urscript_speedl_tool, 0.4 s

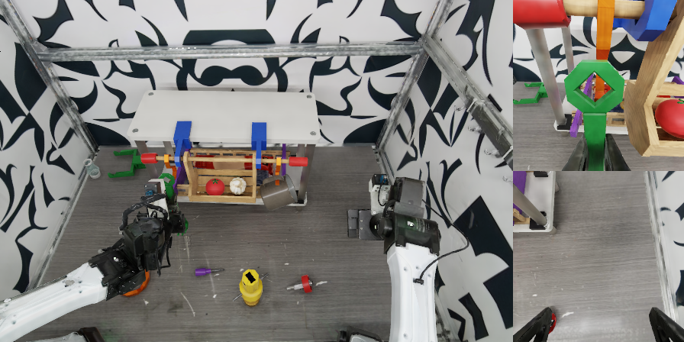R 276 664 380, 4 82 57, 100 -2 -5, 93. L -224 643 440, 2 21 98, 100 -4 -1, 16. Camera 889, 0 77 63, 100 1 0

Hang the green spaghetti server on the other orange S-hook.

speedl(in_tool([0.000, 0.000, 0.000, 0.00, 0.00, 0.00]), a=5) # right
rq_move(0) # right
speedl(in_tool([-0.001, 0.000, 0.000, 0.00, 0.01, 0.00]), a=5) # left
rq_move(255) # left
